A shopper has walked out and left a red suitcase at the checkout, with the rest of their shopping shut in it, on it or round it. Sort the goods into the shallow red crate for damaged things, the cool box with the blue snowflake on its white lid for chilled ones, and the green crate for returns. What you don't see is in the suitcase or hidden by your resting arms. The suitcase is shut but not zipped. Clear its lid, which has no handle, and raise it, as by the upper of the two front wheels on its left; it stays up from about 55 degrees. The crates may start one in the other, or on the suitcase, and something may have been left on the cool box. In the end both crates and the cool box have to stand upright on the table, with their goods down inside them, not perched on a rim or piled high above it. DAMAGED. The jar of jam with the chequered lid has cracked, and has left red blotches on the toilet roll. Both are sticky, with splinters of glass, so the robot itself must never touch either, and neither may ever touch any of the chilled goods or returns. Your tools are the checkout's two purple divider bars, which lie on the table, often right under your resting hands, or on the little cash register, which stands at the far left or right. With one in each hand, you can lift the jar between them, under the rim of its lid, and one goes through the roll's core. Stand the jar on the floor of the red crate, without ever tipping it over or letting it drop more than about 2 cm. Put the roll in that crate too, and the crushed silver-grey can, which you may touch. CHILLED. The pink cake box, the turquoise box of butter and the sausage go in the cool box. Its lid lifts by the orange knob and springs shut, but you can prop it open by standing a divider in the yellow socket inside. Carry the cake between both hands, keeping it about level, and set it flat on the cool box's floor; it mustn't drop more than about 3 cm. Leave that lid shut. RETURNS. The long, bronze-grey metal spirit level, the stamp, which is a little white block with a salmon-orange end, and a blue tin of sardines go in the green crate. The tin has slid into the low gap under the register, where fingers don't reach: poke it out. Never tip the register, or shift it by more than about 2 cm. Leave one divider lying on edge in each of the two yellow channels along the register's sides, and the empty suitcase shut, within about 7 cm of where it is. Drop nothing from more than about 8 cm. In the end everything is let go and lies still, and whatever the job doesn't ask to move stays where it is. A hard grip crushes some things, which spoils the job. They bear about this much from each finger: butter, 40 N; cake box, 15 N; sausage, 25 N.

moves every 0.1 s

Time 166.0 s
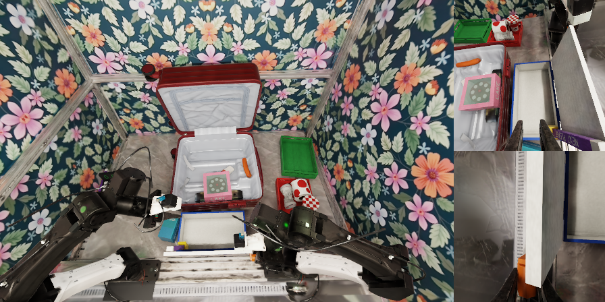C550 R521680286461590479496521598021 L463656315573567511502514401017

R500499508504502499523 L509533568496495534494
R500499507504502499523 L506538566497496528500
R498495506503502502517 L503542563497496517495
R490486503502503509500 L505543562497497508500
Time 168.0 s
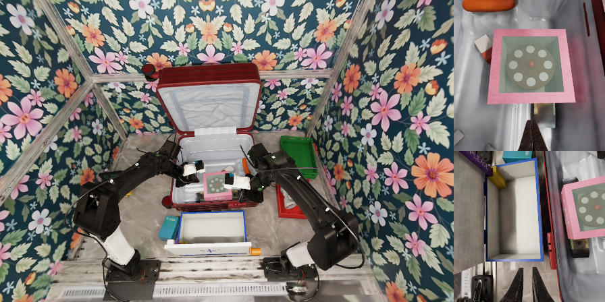C550 R509677336449585487501516599009 L465696366563577508511501401000

R480514579515493516500
R484518578515493516500
R488521574515493515500
R491522571515494515500
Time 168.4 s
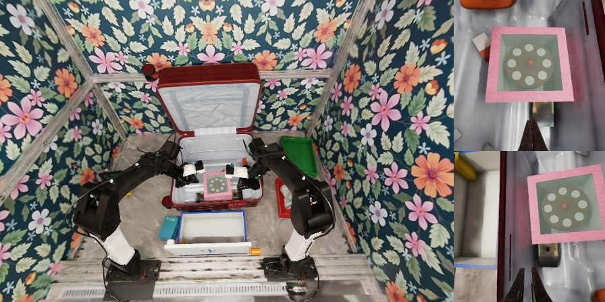C550 R509690354446583487496513599008 L465696365563577507511501401000

R491512557515495514492 L500499502
R490503546513496513492 L500498501
R487489531512498512500 L500499501
R485481523510499512500 L500499501
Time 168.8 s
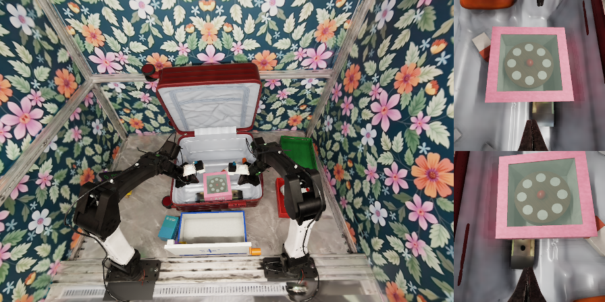C550 R510700366444582489490507599000 L465696365563577507511501401000

R486479517508500511500 L500498502
R487479515506501510500 L500499501
R487480514505502510500
R487480514505502510500
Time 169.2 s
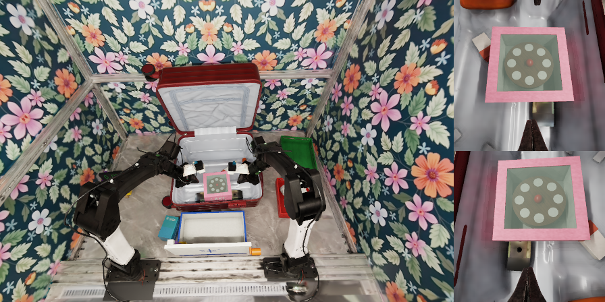C550 R509698367442581491489503599000 L465696365563577507511501401000

R489483512504502509500 L500499501
R492487508502502506500
R495492504501502504500
R497495501
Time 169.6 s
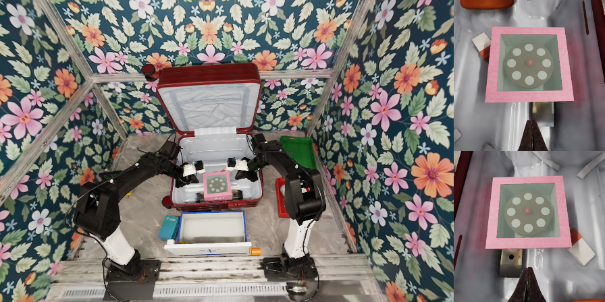C550 R507695370437577494490500600000 L465696365563577507511501401000

R499498499
R500499498
R501499498
R501500498
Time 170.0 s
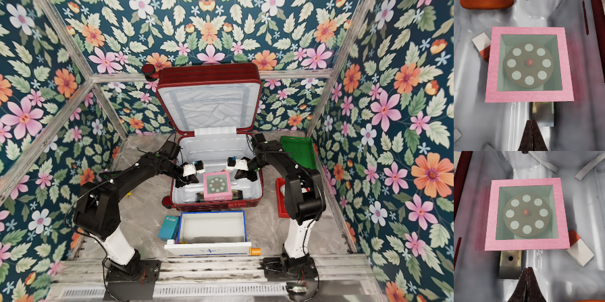C550 R507695370436577494491500600000 L465696365563577507511501401000

R501499498
R501500498
R501500498
R501501498
R501503498
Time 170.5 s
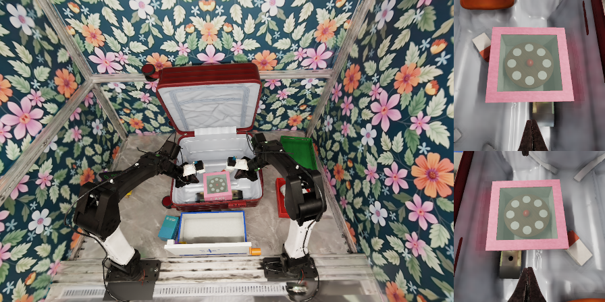C550 R507694370436576495491499600000 L465696365563577507511501401000

R501503498
R501502499
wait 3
R500504500 L500502501
R500507501 L500506501
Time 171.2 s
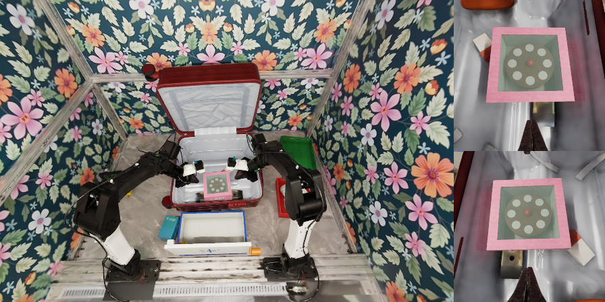C550 R507695370436577494491500600000 L465696365563577508511501401000

R500516502500499499500 L500515501
R499524503 L499525501500499500500
R498529504 L499533499
R497532505 L499536499
